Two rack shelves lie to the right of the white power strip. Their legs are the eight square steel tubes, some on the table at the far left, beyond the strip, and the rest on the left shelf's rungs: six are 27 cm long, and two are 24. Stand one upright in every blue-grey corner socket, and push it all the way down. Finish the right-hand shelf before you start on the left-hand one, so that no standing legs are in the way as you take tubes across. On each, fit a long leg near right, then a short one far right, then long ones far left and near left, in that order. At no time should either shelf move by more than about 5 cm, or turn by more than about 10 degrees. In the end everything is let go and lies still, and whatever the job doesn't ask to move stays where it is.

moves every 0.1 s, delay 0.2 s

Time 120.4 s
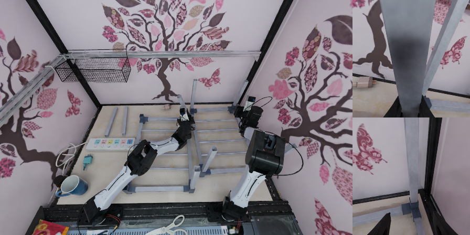C551 R602656403511517598599505488057 L512662399500488599596473497020

L497512503494499508490
L497512503494499508490
L497512503495499507490
L497512503496499506490
L497512502497499505490
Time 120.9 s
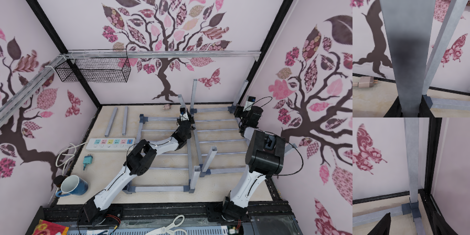C551 R602656403511517598599505488057 L512662399501491600597476497020

L497512502497498504490
L497510502498498503490
L497510502498499502490
L497510502498499502490
L498510502498499502490
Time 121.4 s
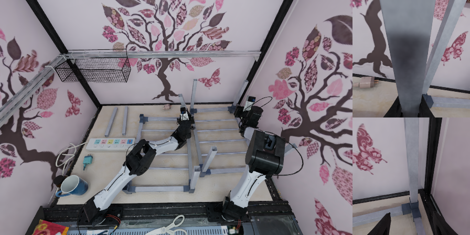C551 R602656403511517598599505488057 L512662399501491600598478497020

L498509502498499502490
L498509502
L498509502
L499509502
L498509502
L499509502
L499509502
L499509502
L499509502
L498509499
L498510496
L499510495498499502490
L500511494498499502490
L500508495497499503490
L501508496496499504490
L504508499493498507490
L507508501490498509490
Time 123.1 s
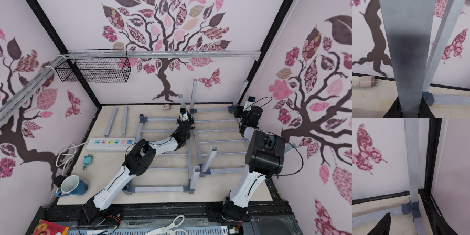C551 R602656403511517598599505488057 L511664399502492600598479496020

L509508504488498512490
L511508505487499513490
L512509505488499511490
L512510505490499509490
L511508503495499504490
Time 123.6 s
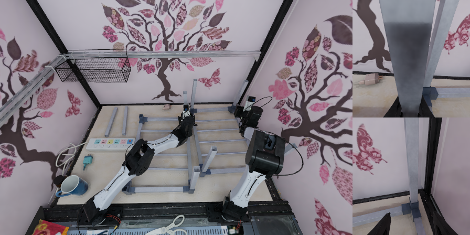C551 R602656403511517598599505488057 L514666401501508600600495499020

L509500502
L508503500502500496490
L508507500503500495490
L508507500503501495490
L508507500503501495490
